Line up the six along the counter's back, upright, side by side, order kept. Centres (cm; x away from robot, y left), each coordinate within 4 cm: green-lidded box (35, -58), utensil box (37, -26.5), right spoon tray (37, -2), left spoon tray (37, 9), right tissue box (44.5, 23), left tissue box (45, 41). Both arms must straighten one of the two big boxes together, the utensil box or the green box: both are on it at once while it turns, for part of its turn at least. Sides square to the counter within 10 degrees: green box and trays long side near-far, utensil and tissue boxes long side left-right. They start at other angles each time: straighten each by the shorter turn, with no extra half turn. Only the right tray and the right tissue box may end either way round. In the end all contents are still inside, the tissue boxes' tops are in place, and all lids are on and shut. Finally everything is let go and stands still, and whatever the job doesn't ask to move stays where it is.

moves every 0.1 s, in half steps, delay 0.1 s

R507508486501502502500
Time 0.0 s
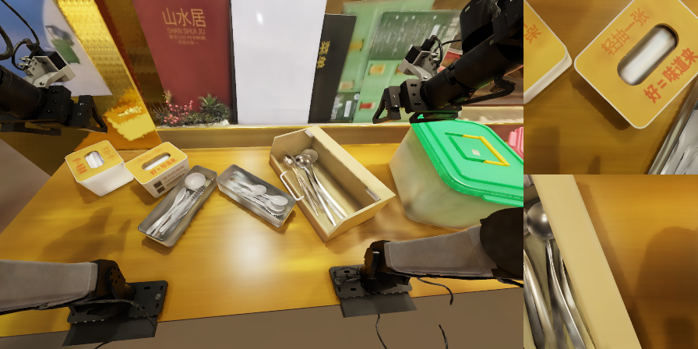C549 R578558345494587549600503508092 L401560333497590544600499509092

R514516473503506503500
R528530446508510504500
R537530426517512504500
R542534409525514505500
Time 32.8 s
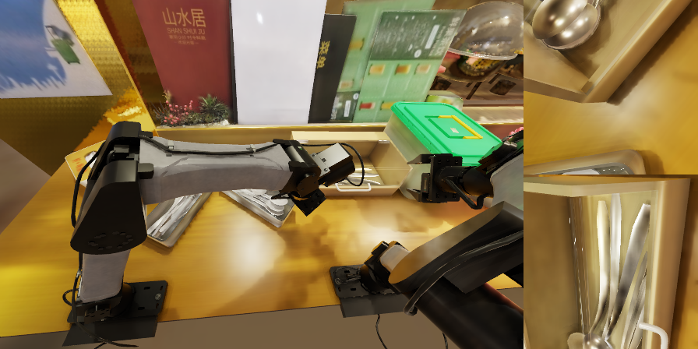C549 R602590329501572569504569428069 L526607326518586547568524430071

R475398497469514469500 L340474504477484491500
R487408500473516473500 L345490506481488492500
R503436497478520477500 L353510510486490493500
R513456497482522481500 L362522515492492494500
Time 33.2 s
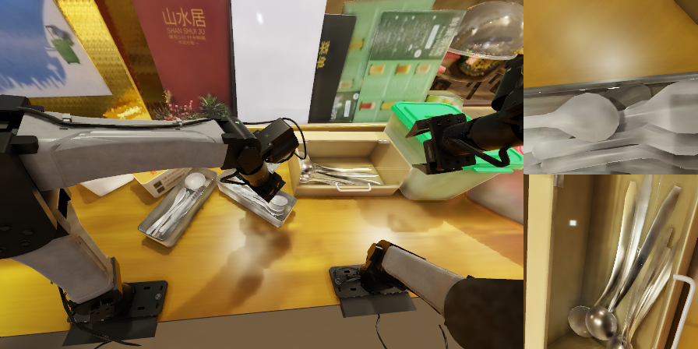C549 R592570332507578562519560422069 L499604330515591540577515438071

R521478494489520483500 L392526513498496494500
R525486493494520487500 L419526515502500493500
R526488494500518487500 L448518512504504492500
R524486501503514487500 L464514509505504491500
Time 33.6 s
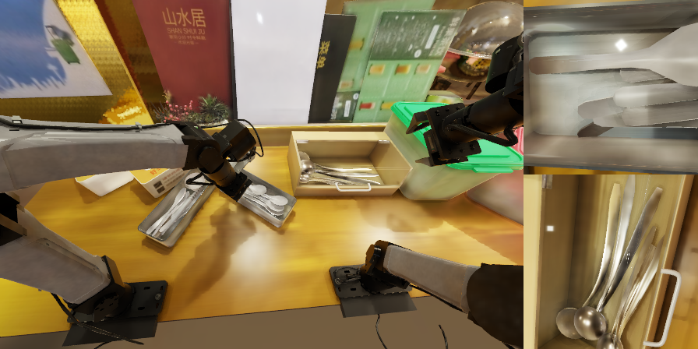C549 R592568331511584554517552416069 L479611333510592537581514443071

R522486505505512488500 L484498506505506491500
R522484508505510488500 L497490500505506491500
R519486508507508489500 L504484499505508491500
R518486509507506489500 L503484495505506493500
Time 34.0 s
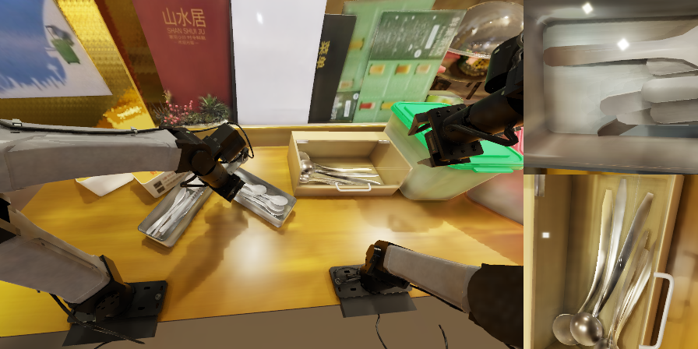C549 R593568330514584552516550415069 L475614334510592537581514443071

R513488510506504492500 L501486494505506493500
R508490509506502495500 L499486493503504495500
R504492507 L499488493503504495500
R501494504 L500494497
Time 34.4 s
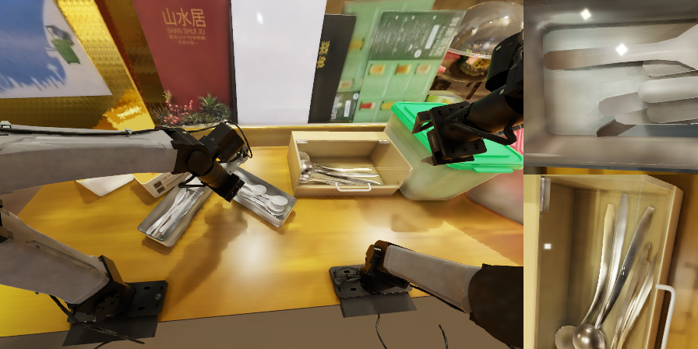C549 R595567331518583553515551415069 L475612334513591539581513442071

R500496503
hold
hold
hold
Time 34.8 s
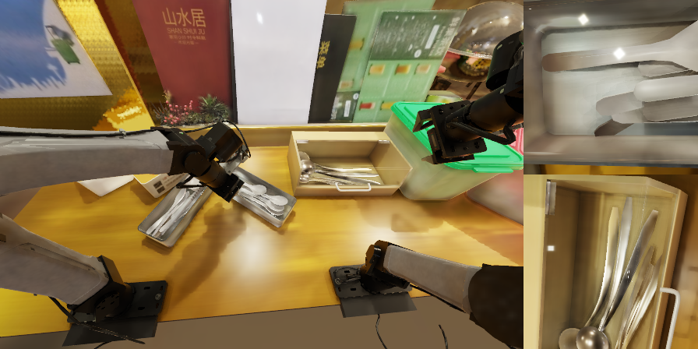C549 R595566332519582554515552416069 L475612333514591539580513441071

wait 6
L493504485498500501512
L487510469498502501512
L487524462497502500507
L495532463
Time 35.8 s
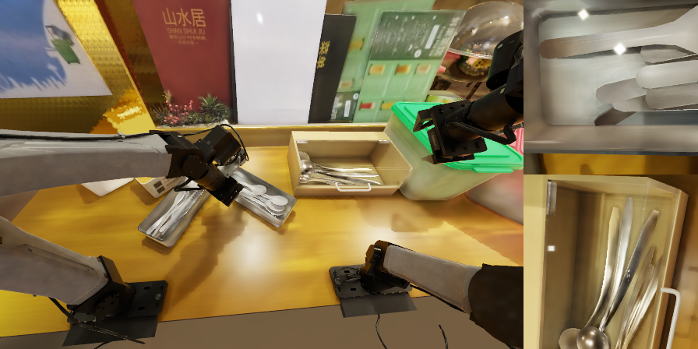C549 R595566332519582554515552416069 L473614331513592538580513441083

L506540479
L515544490502498496500
L521540506503496495500
L523542515502494496500
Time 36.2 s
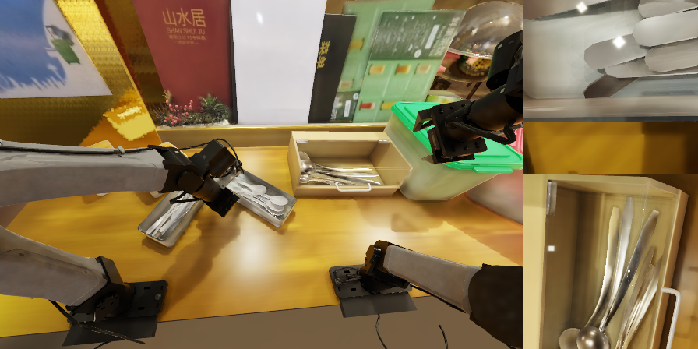C549 R595566332519582554515552416069 L471620328513592537580513441083

L527540524
L531530531
L534512542502502496500
L544494554506510492500
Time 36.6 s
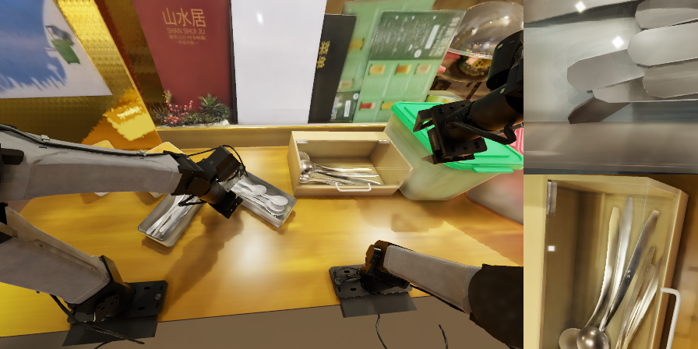C549 R595566332519582554515552416069 L473627330512592536580512441083

L548480564510518490500
L547478567511524491500
L551482572509536492500
L560482580511544491500
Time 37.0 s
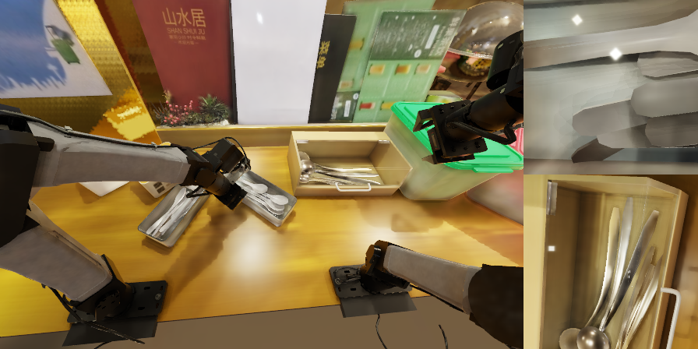C549 R595566332519582554515552416069 L477625337517591537576512437083

L567484585509556492500
L574486584509564495500
L579492575507570496500
L582498562504572499500
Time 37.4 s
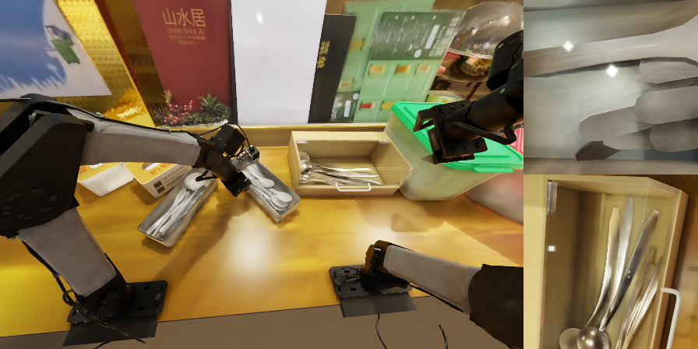C549 R595566332519582554515552416069 L483624349527590535560513421083

L578506545500572500500
L575512532495570504500
L559516511493556504500
L543520496491544505500
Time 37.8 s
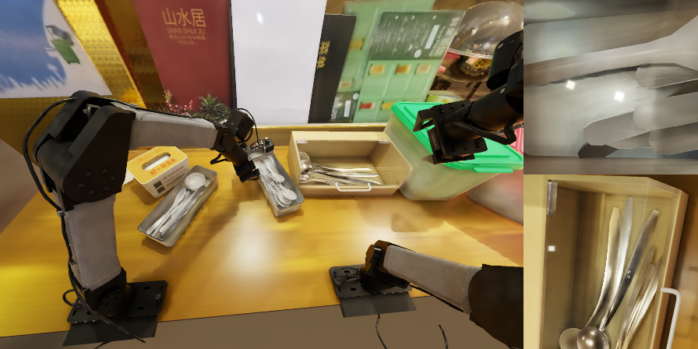C549 R595566332519582554515552416069 L494622361537588530533517407083

L528520480488530502500
L522516479488520502500
L506526472485512504500
L495534468481508508500
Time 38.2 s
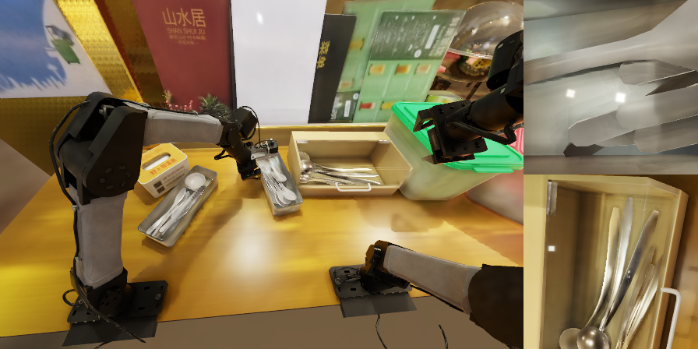C549 R595566332519582554515552416069 L496623361539589525521517404083

L481532464482506507500
L468528461482504507500
L461522452482498507500
L460500448483492504500
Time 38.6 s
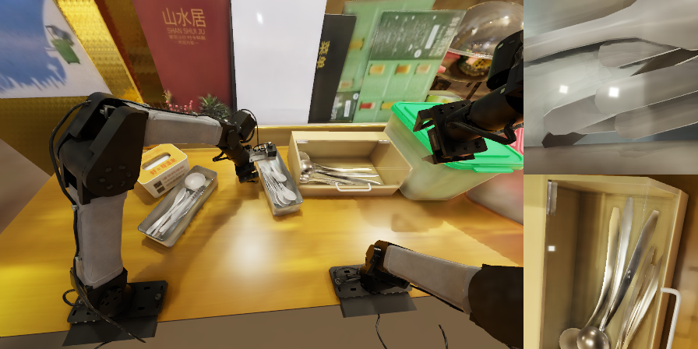C549 R595566332519582554515552416069 L493626358537591520520514403083

L466474440486488501473
L469456437489482499473
L470456416487474500485
L469462396484468503500
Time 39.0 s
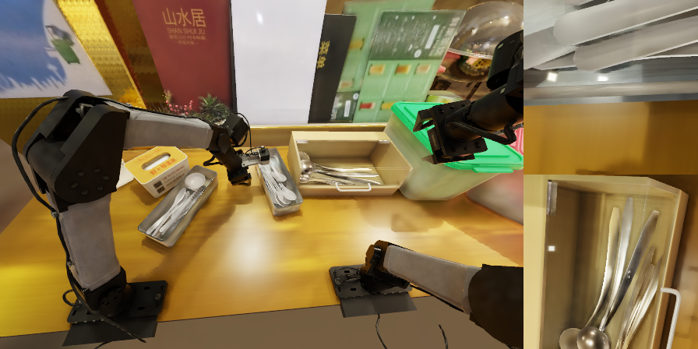C549 R595566332519582554515552416069 L487624351535592519525510404057

L477466371483456504500
L493466353482448507500
L512472348484440506500
L521480356487432506500
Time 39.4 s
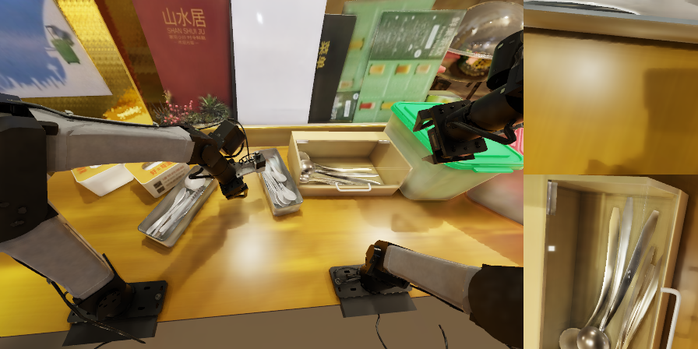C549 R595566332519582554515552416069 L486618332533592520541505409056

L528496376488426507500
L529504396492422509500
L540514416496414508500
L550518428499410508500
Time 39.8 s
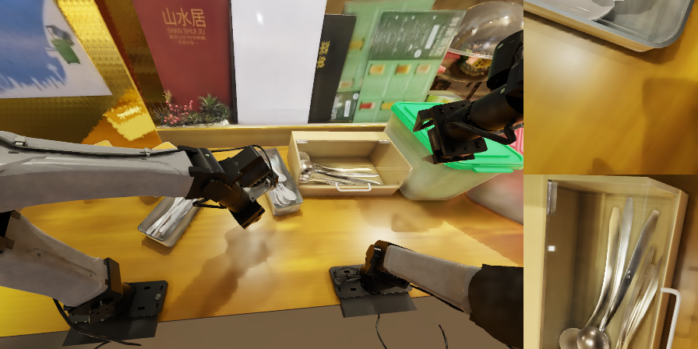C549 R595566332519582554515552416069 L495615311528593523563501422056

L566526451505402506500
L576530469508398504500
L565534494513394503500
L556534511517394502500
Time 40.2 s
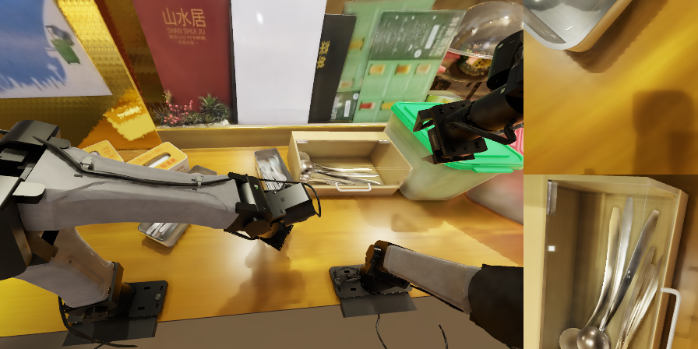C549 R595566332519582554515552416069 L511619301517594531588499452056

L533534530517400502500
L516532539518406503500
L491526546517422504500
L481520552516434507500
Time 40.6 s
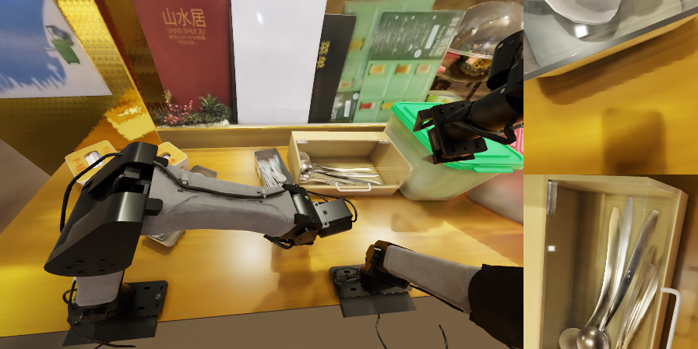C549 R595566332519582554515552416069 L522624306506592539600495495056

L463512556513458510500
L458508563513474513500
L450504572513490515500
L452502573514500514500
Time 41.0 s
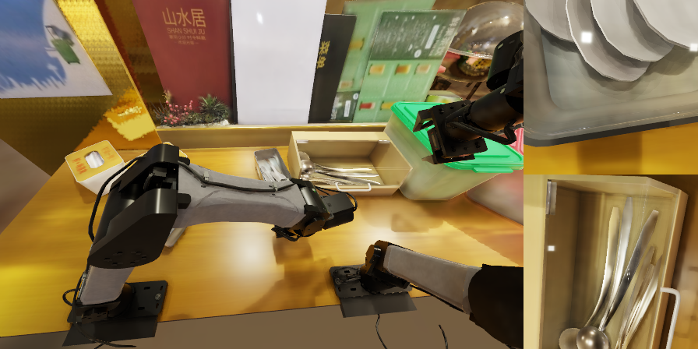C549 R595566332519582554515552416069 L521625313501590543599492515056

L454502576513508513500
L461494579512514508500
L477478570512516505500
L484472562513512503500
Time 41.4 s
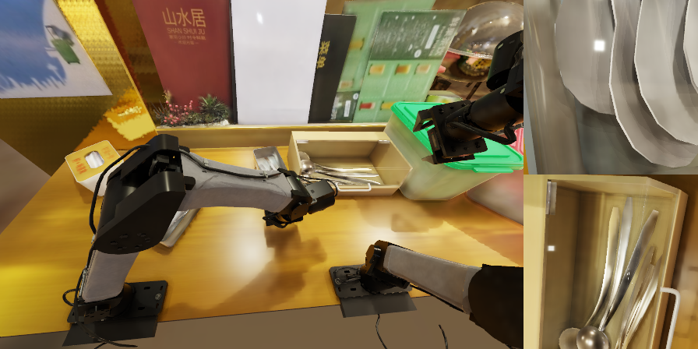C549 R595566332519582554515552416069 L515629323497590543599497513056

L492474540511510501500
L494478521510506502500
L490484503504504505500
L486490493501504507500
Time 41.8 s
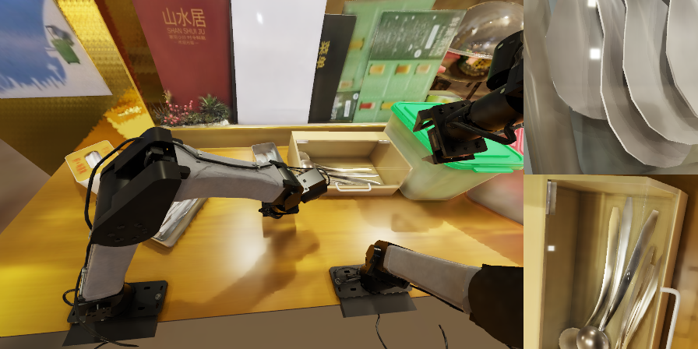C549 R595566332519582554515552416069 L514628328500589545600496508056

L485490491501502507500
L485490494501502507500
L488488495
L488488495
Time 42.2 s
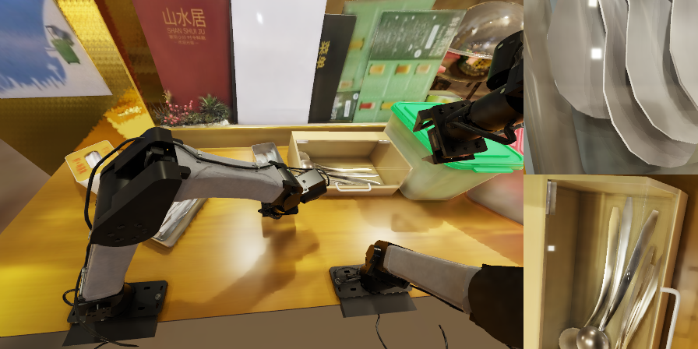C549 R595566332519582554515552416069 L514628328499589545600497508056

L488486495
L489486496
L492488496
L492492496
L489498496
L490500498
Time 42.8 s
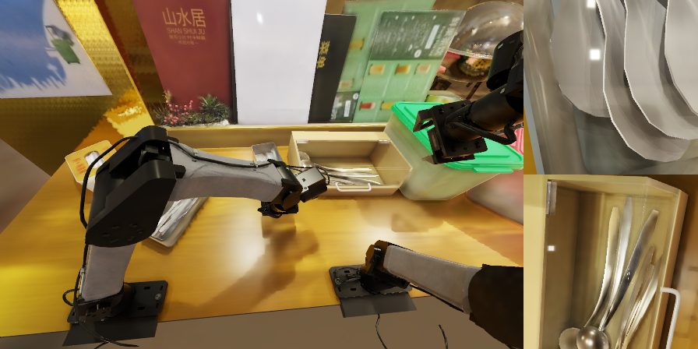C549 R595566332519582554515552416069 L513627328500589545600497507056

L493498501
L496498501
L498498504
hold
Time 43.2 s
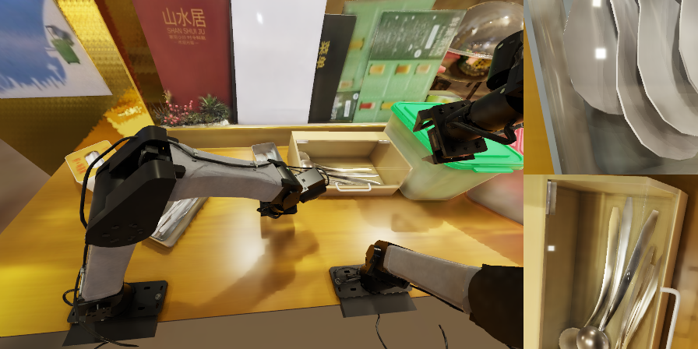C549 R595566332519582554515552416069 L512627328498589545600499507056

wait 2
L501496486500502497500
L503494469499504498500
L497480456495514494495
L496468444491526489495
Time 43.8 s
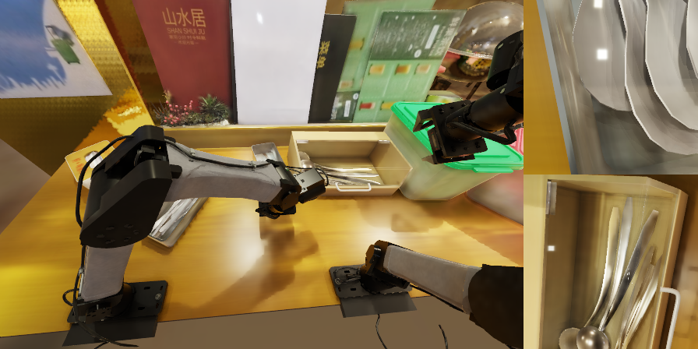C549 R595566332519582554515552416069 L511626327498589545600499507055

L486452452486538483500
L491440466485548476500
L491434502487558469500
L488436533492564465500
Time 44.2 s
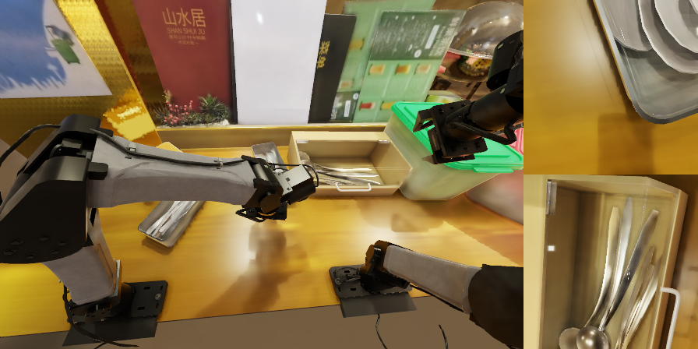C549 R595566332519582554515552416069 L505617319508591541599496490052

L482444576500570462500
L486450600507578458500
L492464620516586456500
L498474633524592454500
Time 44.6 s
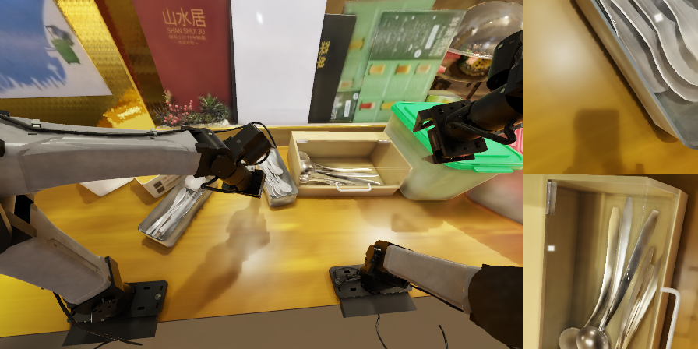C549 R595566332519582554515552416069 L493608333529589535593483467052

L502492638533596452500
L506512640539598453500
L508536636544598456500
L511534633553596454500
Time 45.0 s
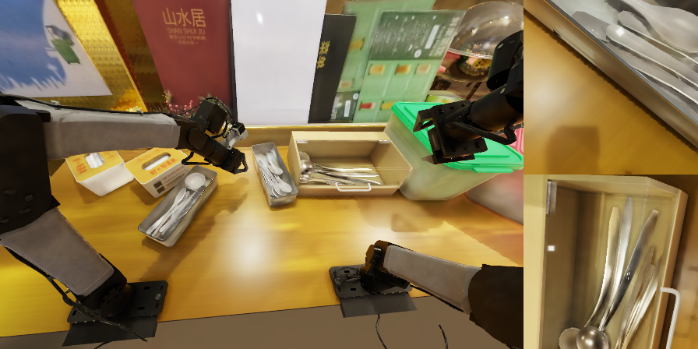C549 R595566332519582554515552416069 L481612358554580527571474434052

L513524608554588456500
L514520587551578458500
L518516557543564465500
L519516542536554468500
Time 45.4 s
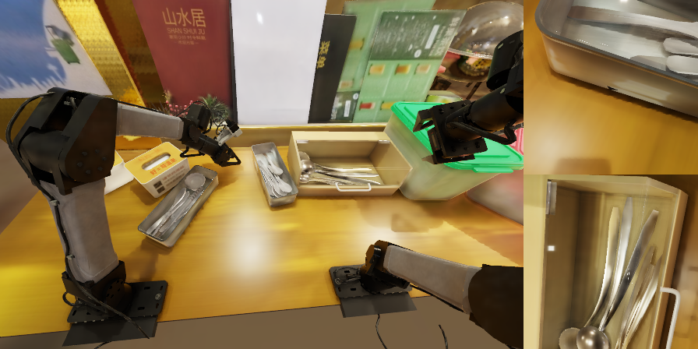C549 R595566332519582554515552416069 L477620373570568521543482412052

L522508523527540473500
L523500512518528478500
L522496505511520478500
L524496507508516481500
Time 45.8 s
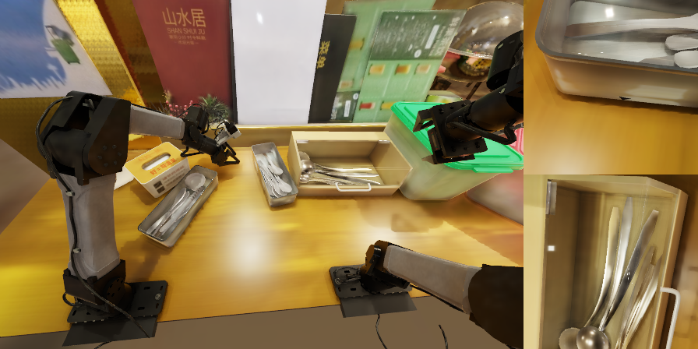C549 R595566332519582554515552416069 L477621375575564518532488406052

L522496508505514481500
L520498509503512482500
L517500504502510483500
L510498500500506487500
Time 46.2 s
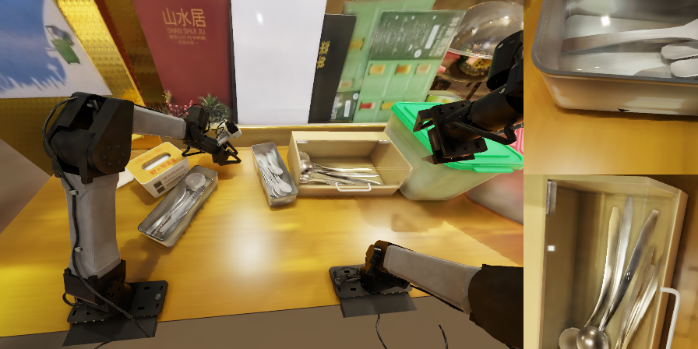C549 R595566332519582554515552416069 L478622376578560516528489405052

L507494499500504490500
L504492499501502494500
L503498497
hold
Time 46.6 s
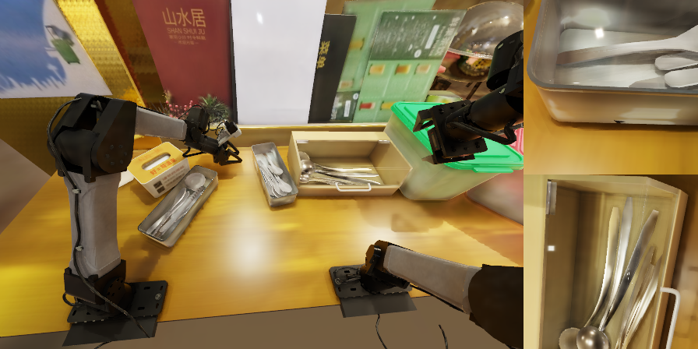C549 R595566332519582554515552416069 L479621376581557515525489404052

hold
L499504498
L499504498
L500504497
L500504497
L499504498
L499504498
L499504498
L511508504498496507500
L524512511496494514500
L536524512504494505500
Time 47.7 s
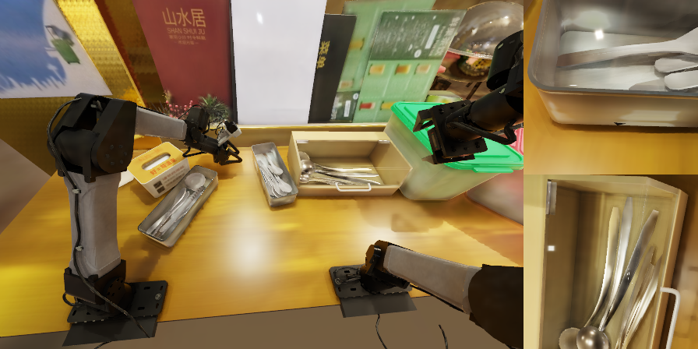C549 R595566332519582554515552416069 L479621376581557515526489404052

L546534509511496494500
L548538502516500485500
L544538503518500478500
L547520513516502482500
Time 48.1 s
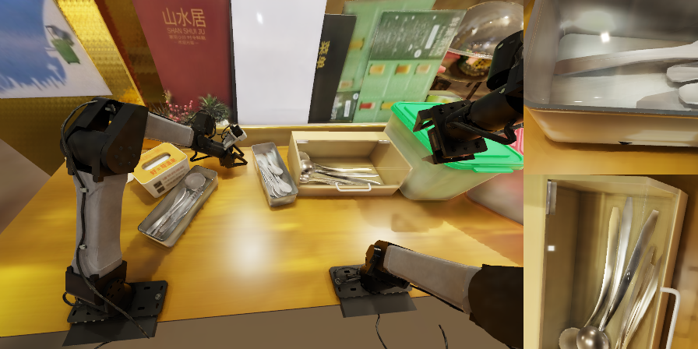C549 R595566332519582554515552416069 L484626377581555518528491404052

L557496516514504486500
L567478522514514489500
L575468529514522489500
L568470529511526491500
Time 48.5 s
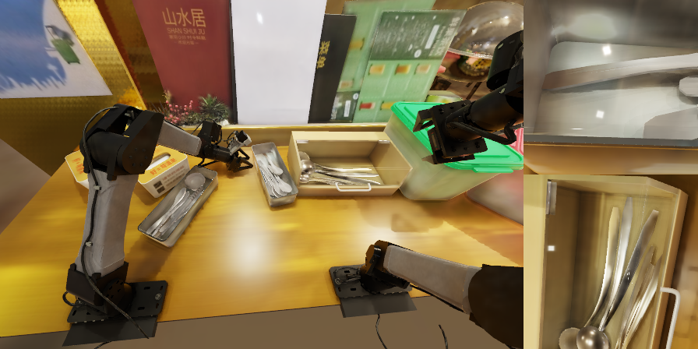C549 R595566332519582554515552416069 L492629381585549519525494403052

L557484513505528496500
L539498491500524500500
L528504477496518501500
L504504471495514504500
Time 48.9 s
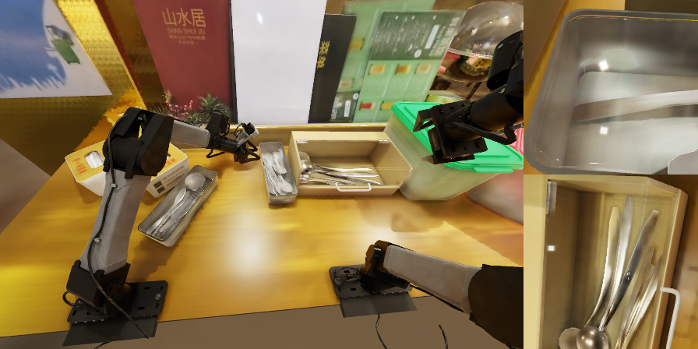C549 R595566332519582554515552416069 L497626386587547515518497402052

L487500472497510505500
L471490474497508513500
L461478475498508517500
L450462471499506524460
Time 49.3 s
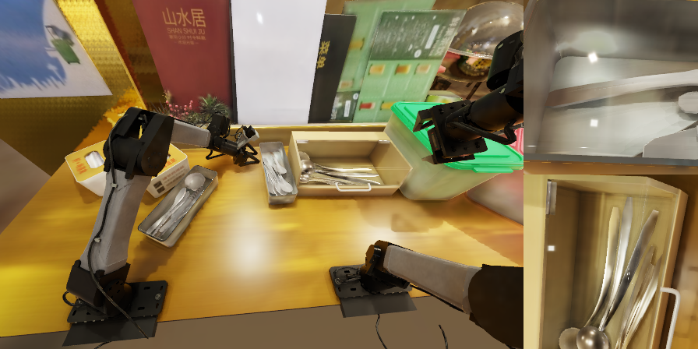C549 R595566332519582554515552416069 L496629382586550509514494401052

L438440478502504527460
L421412477505504535468
L409396468507504541487
L394394450507506546500
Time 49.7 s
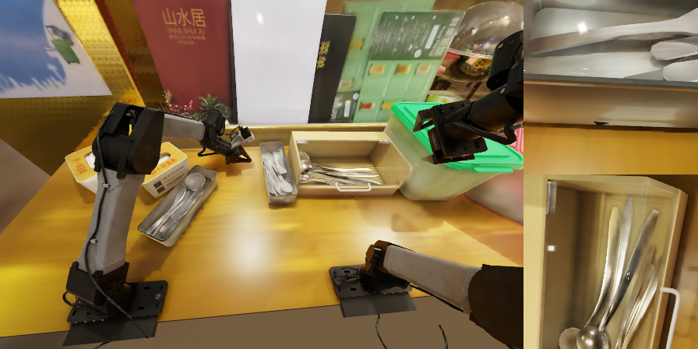C549 R595566332519582554515552416069 L488627378579561505513491401001

L387400432502506550500
L381408414499508550500
L376416402497508549500
L372424391497510547500
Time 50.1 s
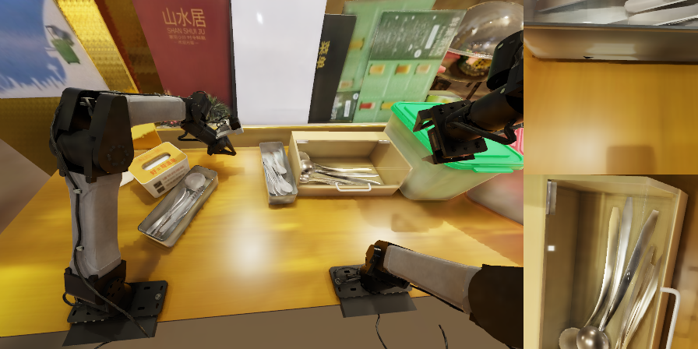C549 R595566332519582554515552416069 L473613372565575507514497401000

L369436378493510545500
L367452363490512542500
L366460356490512539500
L366472349491514536500
